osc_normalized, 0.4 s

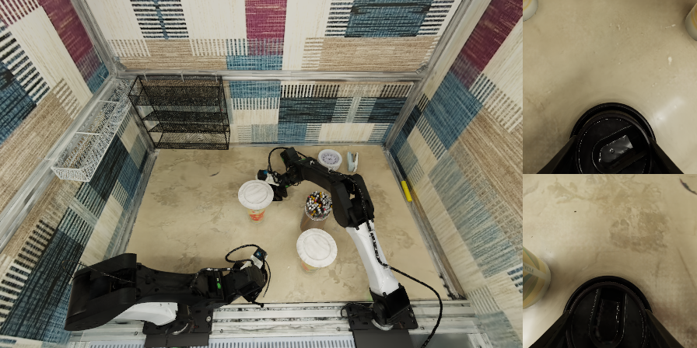R 454 36 22, -7 74 -66, 100 9 0, 67. L 123 80 22, 46 -39 -80, -64 -77 0, 67. Camera -121 59 872, 62 -1 -78, -2 -100 0

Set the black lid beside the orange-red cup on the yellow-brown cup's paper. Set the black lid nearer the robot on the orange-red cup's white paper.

[0.009, -0.032, 0.290, 0.012, -0.013, -0.013, -0.19, 0.025, 0.011, 0.293, 0.008, 0.003, 0.004, -0.22]
